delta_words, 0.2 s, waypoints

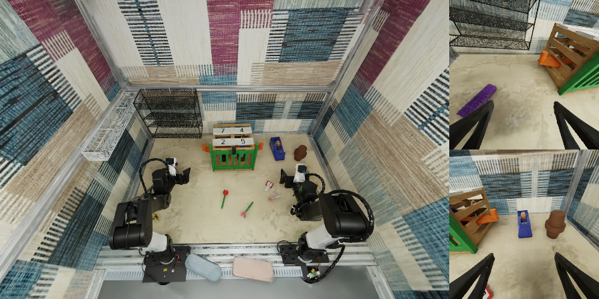R 337 785 491, -3 16 99, 100 6 3, 93. L -259 785 514, 25 34 91, 97 -12 -22, 93. Camera 897, -2 77 64, 100 2 0

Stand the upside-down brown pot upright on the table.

R right 4 down 6 away 3 tipnear 4 ccw 1
